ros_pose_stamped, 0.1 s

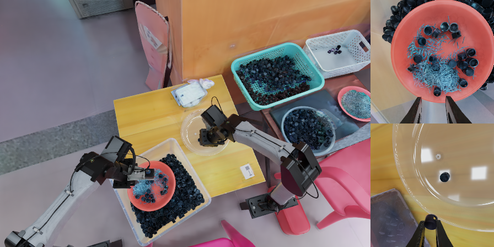R 308 -179 58, 10 36 -93, -15 -91 -38, 16. L 224 118 128, -11 -30 -95, -95 30 2, 32. Camera 51 -28 966, 37 -10 -92, -26 -96 0
right_pose: {position: {x: 0.3082, y: -0.1793, z: 0.0579}, orientation: {x: -0.978, y: 0.082, z: -0.033, w: 0.189}}
right_gripper: {position: 0.0159}
left_pose: {position: {x: 0.2242, y: 0.1179, z: 0.1278}, orientation: {x: 0.584, y: -0.795, z: 0.091, w: 0.137}}
left_gripper: {position: 0.0316}

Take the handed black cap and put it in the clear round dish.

right_pose: {position: {x: 0.3232, y: -0.2023, z: 0.0324}, orientation: {x: -0.990, y: 0.086, z: -0.048, w: 0.100}}
right_gripper: {position: 0.0094}
left_pose: {position: {x: 0.2293, y: 0.1312, z: 0.1176}, orientation: {x: 0.583, y: -0.809, z: 0.045, w: 0.053}}
left_gripper: {position: 0.0326}
